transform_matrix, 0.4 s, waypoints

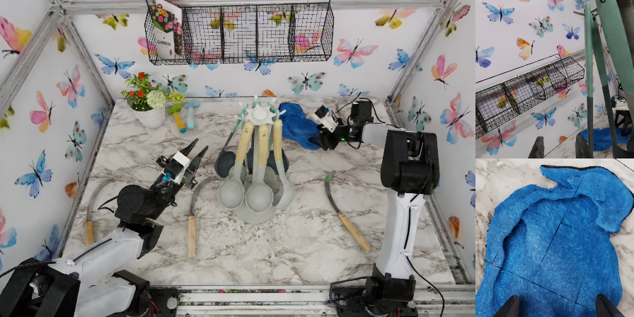R 556 -243 22, 51 60 -62, 79 -61 6, 62. L 294 131 305, 72 -61 33, -49 -78 -38, 22. Camera -106 31 835, 56 1 -83, 0 -100 -2
right matrix: 0.337 0.794 0.506 0.556 0.523 -0.605 0.600 -0.243 0.782 0.062 -0.620 0.022; gripper: 0.062
left matrix: -0.491 -0.493 0.718 0.294 -0.108 -0.784 -0.612 0.131 0.864 -0.378 0.332 0.305; gripper: 0.022

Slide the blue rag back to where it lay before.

right matrix: 0.375 0.783 0.496 0.561 0.517 -0.621 0.589 -0.266 0.769 0.035 -0.638 0.013
left matrix: -0.492 -0.493 0.718 0.294 -0.106 -0.784 -0.611 0.131 0.864 -0.377 0.334 0.305; gripper: 0.023
